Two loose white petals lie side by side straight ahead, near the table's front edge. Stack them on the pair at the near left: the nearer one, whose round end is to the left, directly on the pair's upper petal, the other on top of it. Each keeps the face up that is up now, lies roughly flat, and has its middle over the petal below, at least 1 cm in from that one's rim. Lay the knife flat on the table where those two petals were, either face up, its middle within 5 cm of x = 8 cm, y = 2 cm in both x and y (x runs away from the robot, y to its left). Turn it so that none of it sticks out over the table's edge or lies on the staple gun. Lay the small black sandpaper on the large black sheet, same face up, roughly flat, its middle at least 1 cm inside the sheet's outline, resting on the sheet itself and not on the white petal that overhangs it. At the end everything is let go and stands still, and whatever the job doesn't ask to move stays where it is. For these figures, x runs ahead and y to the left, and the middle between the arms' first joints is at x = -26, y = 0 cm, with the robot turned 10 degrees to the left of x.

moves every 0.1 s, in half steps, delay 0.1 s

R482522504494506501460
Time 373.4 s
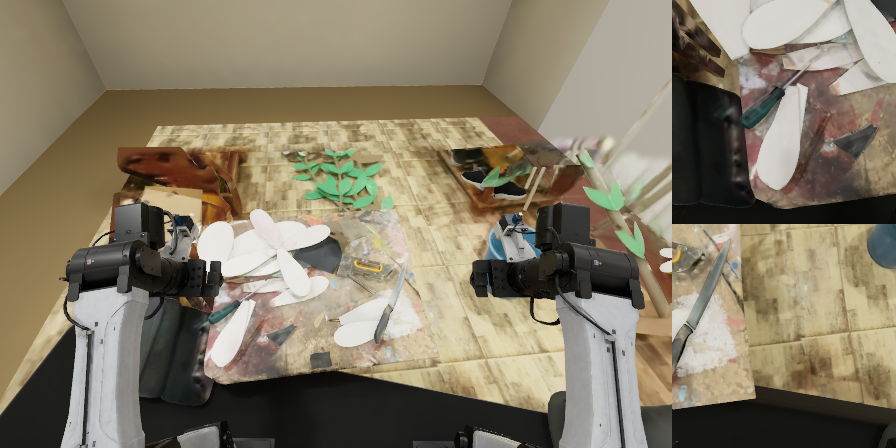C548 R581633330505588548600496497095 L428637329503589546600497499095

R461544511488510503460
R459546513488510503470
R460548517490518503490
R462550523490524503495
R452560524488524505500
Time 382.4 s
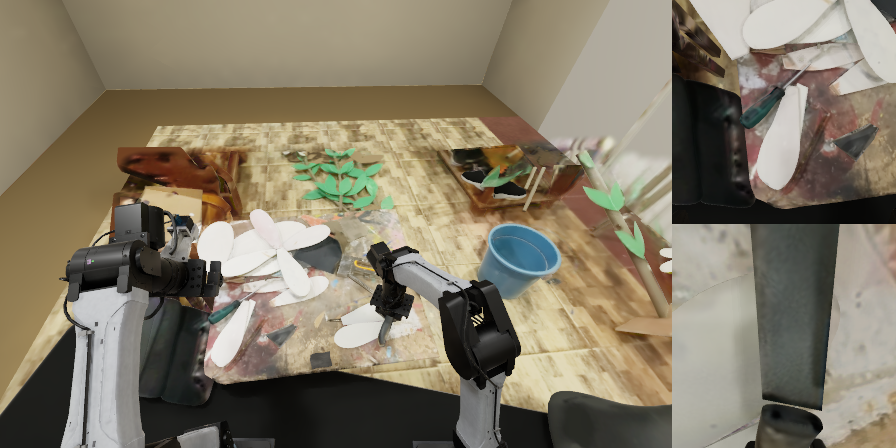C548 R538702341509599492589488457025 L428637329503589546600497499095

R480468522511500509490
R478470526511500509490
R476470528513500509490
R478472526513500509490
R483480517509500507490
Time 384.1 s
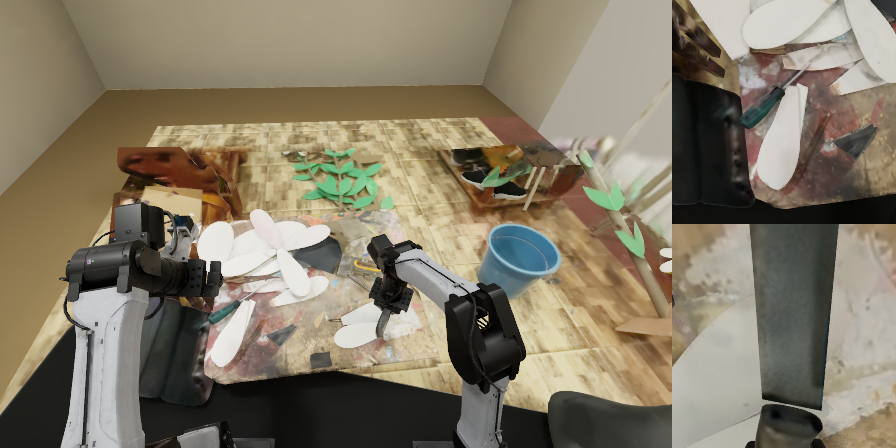C548 R536698344505600497592494460025 L428637329503589546600497499095

R579504496498452498490
R581506495498446498490
R575508492498442498490
R567516492498442498490
R561522493498446498490
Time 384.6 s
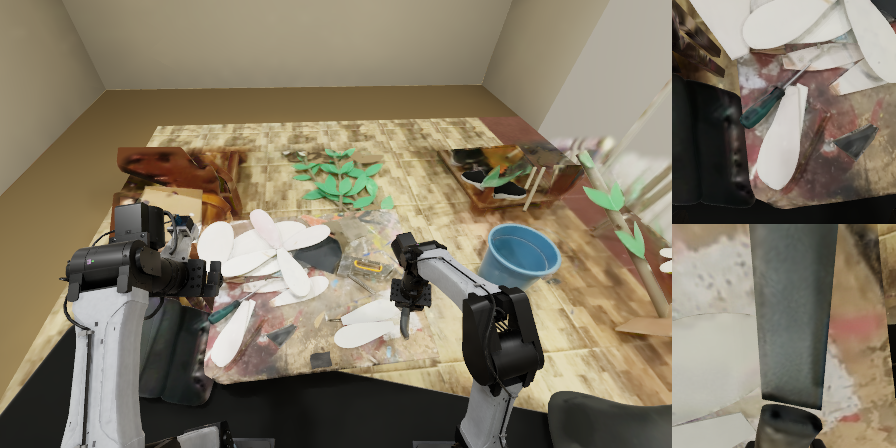C548 R550698345505600498599495485025 L428637329503589546600497499095

R541520493498458498490
R525528492498472498490
R513532493498482498490
R509538491498488498490
R509538491498492498490
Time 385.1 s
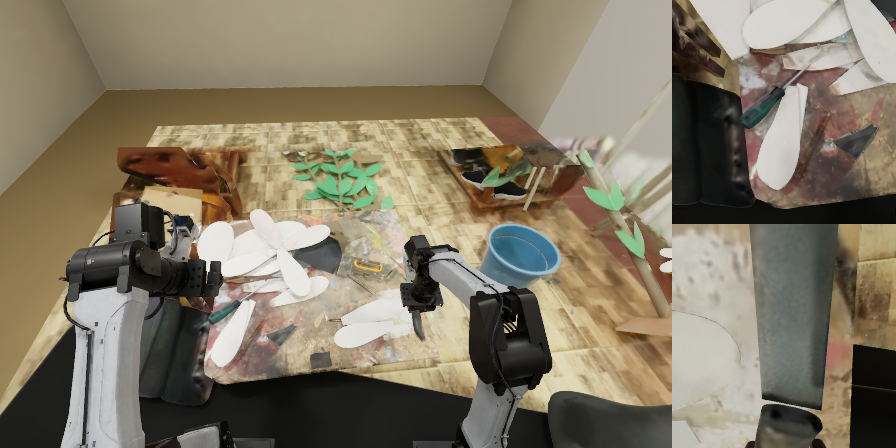C548 R555701345505600500600495500025 L428637329503589546600497499095

R509538491496494498490
R509538491496496498490
R509538491494496498490
R509542489494496498490
R509542487492496497490
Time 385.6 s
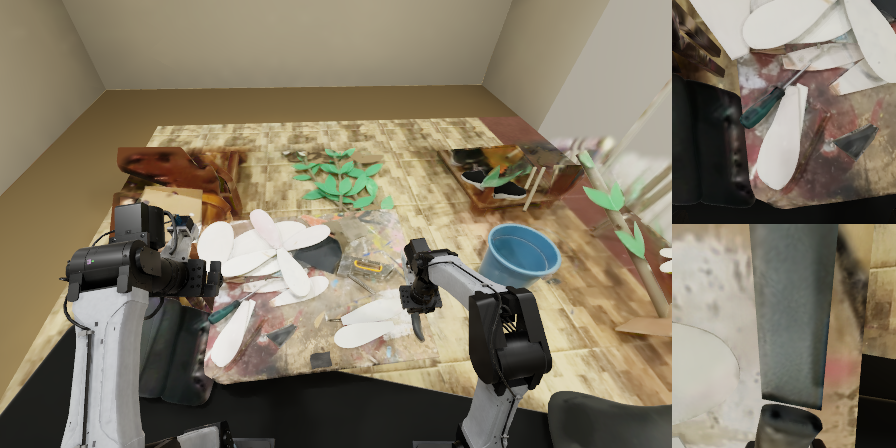C548 R555703346504600502600496501025 L428637329503589546600497499095

R509540485490496497490
R507536485490498497490
R507532485490498497520
R507528485492498497520
R509528483490498497514
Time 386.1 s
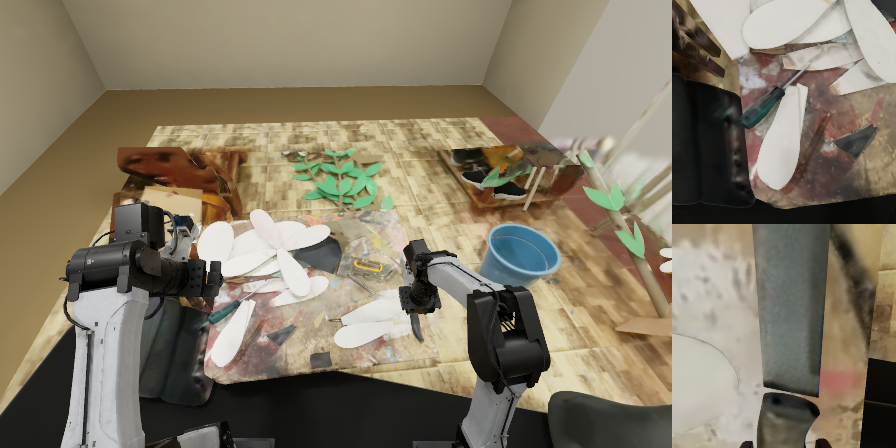C548 R555704347504600503600496501044 L428637329503589546600497499095

R510528481490498497500
R510528481490498497500
R507522485492498497500
R507510493
hold
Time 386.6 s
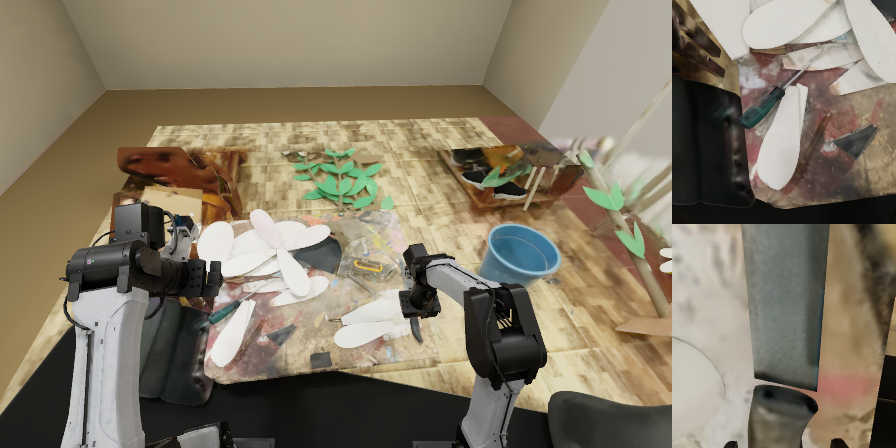C548 R555708344505600499600495503044 L428637329503589546600497499095

hold
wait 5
R502474500 L526516502496512502494
R502446498 L550532502494522505494
R502440502 L552534502494522505500
R510416503 L554536504493524507500
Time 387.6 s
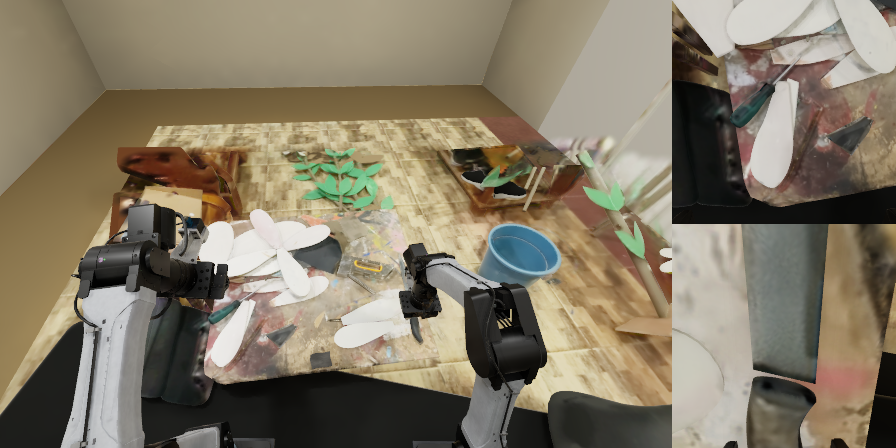C548 R556706344506600497600495503044 L435641328507591541599497489089

R516398497506504500500 L554530506497524510500
R521388494506504500500 L557534509497526510500
R535390485508510499500 L565540509495528510500
R546400476508516499500 L563542511495528510500
R555412466508520499500 L563544513495528510500
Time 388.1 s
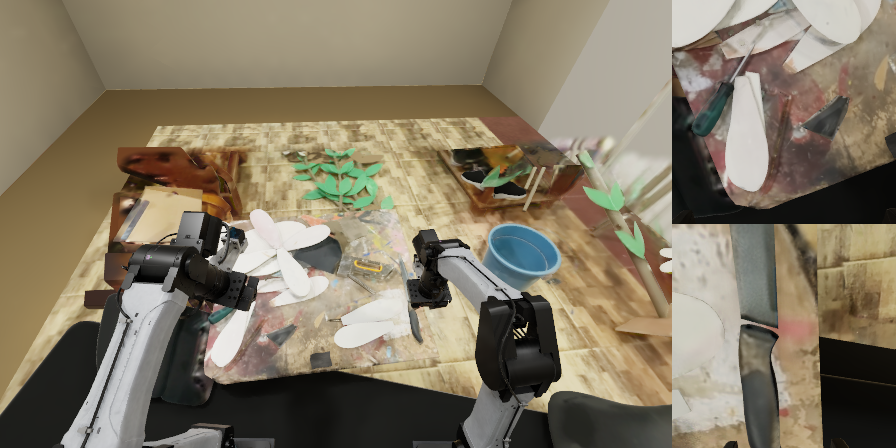C548 R561691344505600500600495498044 L447648328510593535595501470089

R561416467510522499500 L563548513493528509500
R561418467512522499500 L565548513493528509500
R561424465510522499500 L565546513493528509500
R561426465510522499500 L565548511493530509500
R561426465510522501500 L565550511493532511500
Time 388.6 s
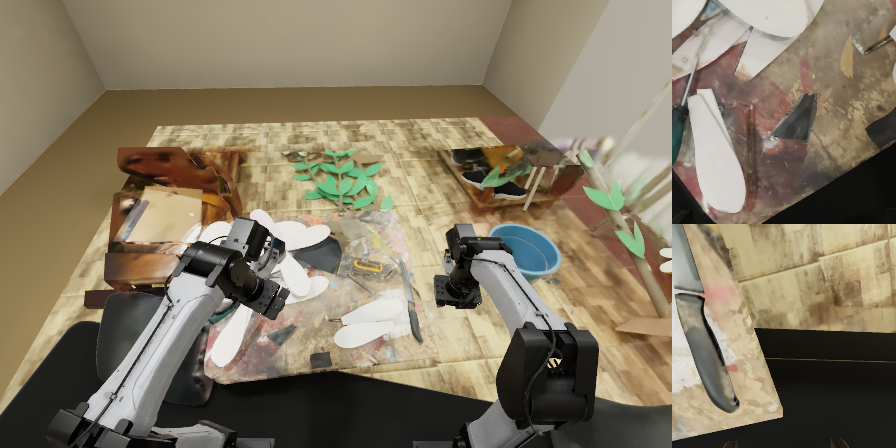C548 R574679338506600504598495482044 L461657329512596526587502451089

R559426467512520499500 L565550511493532511500
R552426472512516499500 L567550512491532511500
R542430477514514499500 L569552510491534509500
R534438481512512501500 L565546509493532509500
R519452486510506501500 L569542512493534507500
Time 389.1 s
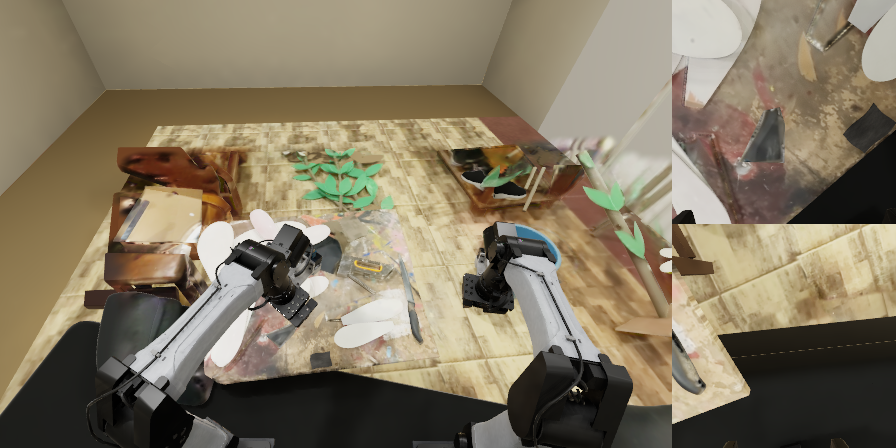C548 R586670333508599507595495469044 L475668330511598515574502433089

R505462492508502501500 L573540512493534507500
R494470498508498501500 L571536514495534508500
R494472500508498501500 L573538512495534508500
R494472501508498501500 L573538512493536507500
R494472503510500501500 L571538512494534505500
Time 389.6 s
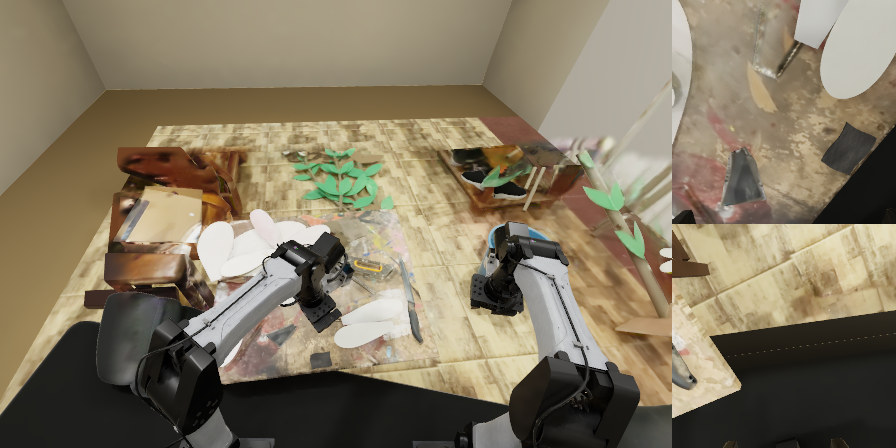C548 R587669331508599507594495468044 L489677331508599507558501419089

R496474504508500501500 L571540510491536507500
R496482502 L564538505491534507500
R496494502 L560534503491532507500
R496502500 L544528498491526507500
R498504500 L535524495492522505500
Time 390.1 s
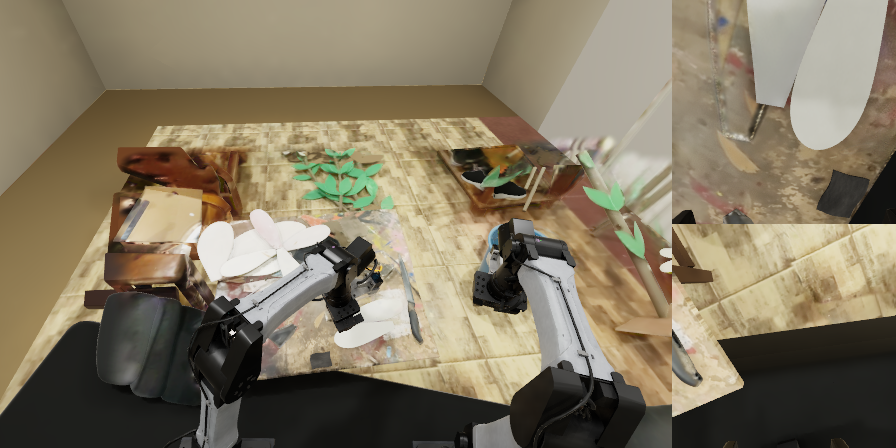C548 R587665331508599510594495468044 L502685335505600503541500409089

R498504500 L527520494492518505500
L521518492492516505500
L519516492492514505500
L515514489492512505500
L515512489492512505500
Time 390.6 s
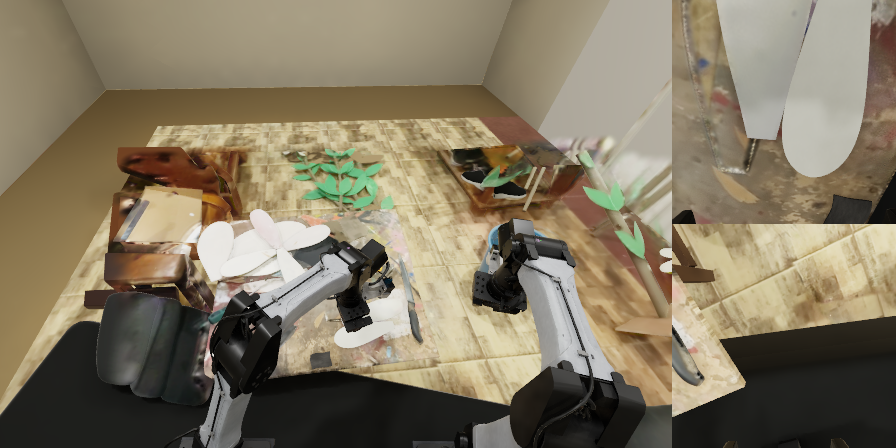C548 R587665331508599510595496468044 L507688335504600501534500406089

L515514489492512505500
L513514489492512505500
L509512489492510505500
L503510488492506505500
L499506488492504503500
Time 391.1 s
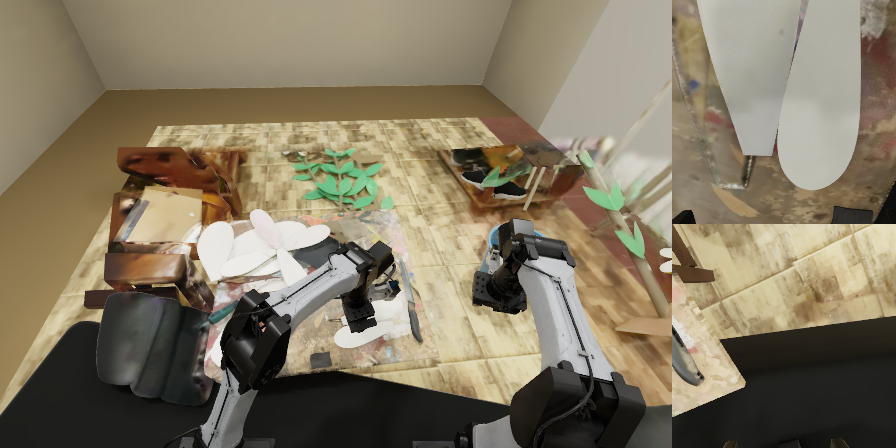C548 R587665331508599510595496468044 L510689336503600500530499405089

L499506488492504503500
L499506488492504503500
L499506488494504503500
L499504490494502501500
L499504492
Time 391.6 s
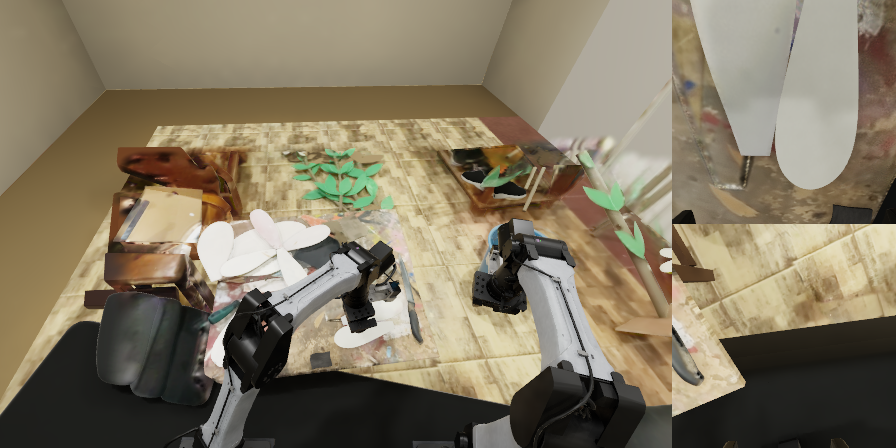C548 R587665331508599510595496468044 L510690335502600498529498404089

L500502494
hold
hold
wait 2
L504526494504502500500
L509554489
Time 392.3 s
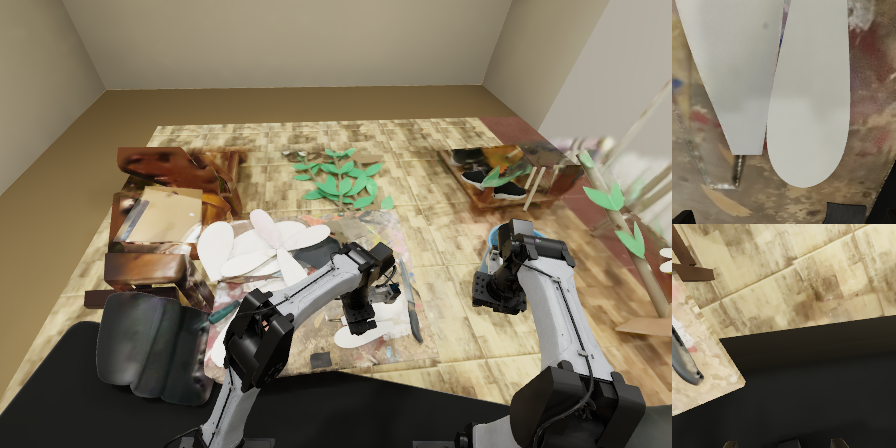C548 R587665331508599510595496468044 L510690334502600496528496404089

L509580485506502502500
L511580491510500501500
L512562503512498499500
L507554513512496499500
L504548518510494499500
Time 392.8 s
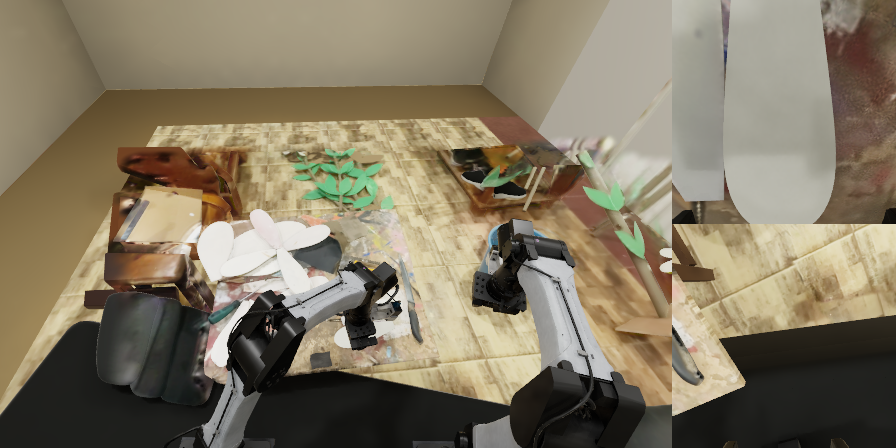C548 R587665331508599510595496468044 L511703329500600496525496403089

L499540516508494501500
L495538512506496500500
L491534507506496502500
L490532505504496504500
L488530505502496504500
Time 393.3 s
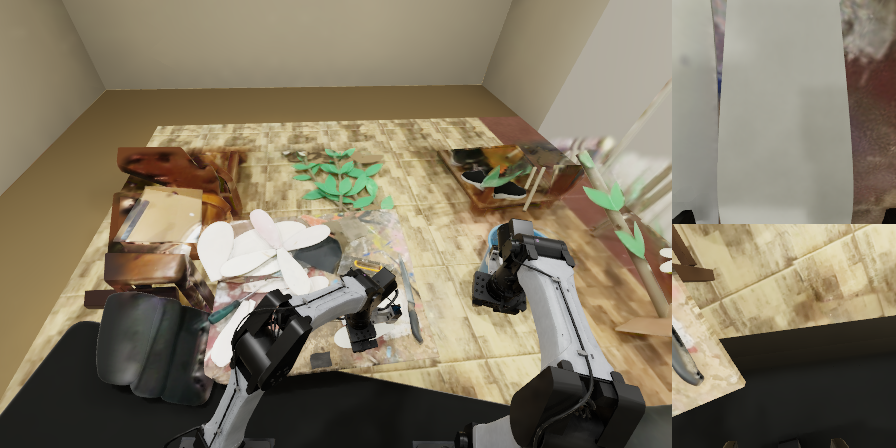C548 R587665331508599510595496468044 L512709330501600497525497403089

L488528503501496506500
L484532501501496506500
L482538499499496508500
L482540499499496508500
L482538499499496508500
L482538499499496508500
L482538499499496508500
L482538499499496508500
L482538499499496508500
L482538499499496508500
L482538499499496508500
L482538499499496508500
L482538499499496508495
L482538499499496508495
L482538497498496506492
L482538495496496506492
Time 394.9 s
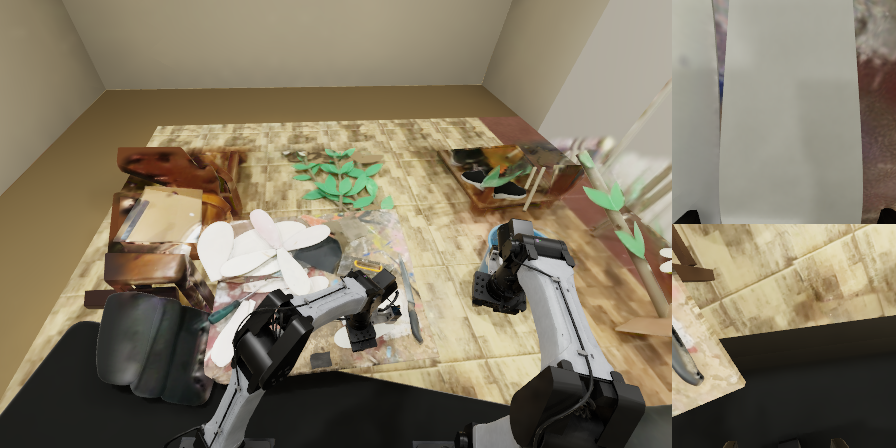C548 R587665331508599510595496468044 L512709331500600499525499403083

L483538493496496506492
L483538491496496506492
L485536491496496506492
L485534491495496508492
L483536491495496508492
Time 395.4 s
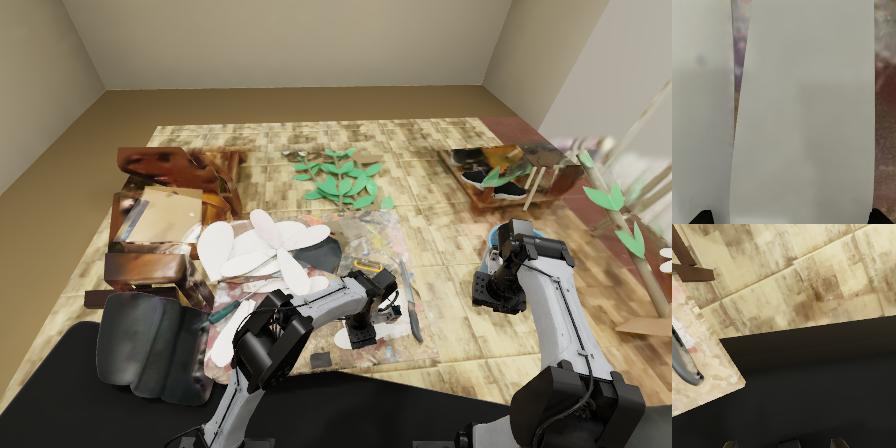C548 R587665331508599510595496468044 L512709331500600499525499403071

L485534491496496506492
L485536493496496506492
L485534493496496506492
L484534495496496506492
L482536495496496506492
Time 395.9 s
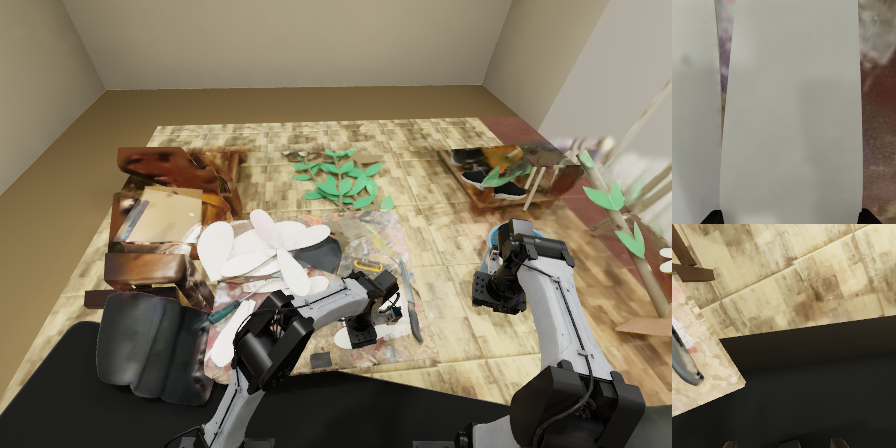C548 R587665331508599510595496468044 L512709329500600499525499403060

L482536499498496506492
L482536499498496506492
L482536501498496506492
L482536502498496506492
L482536502500496506492
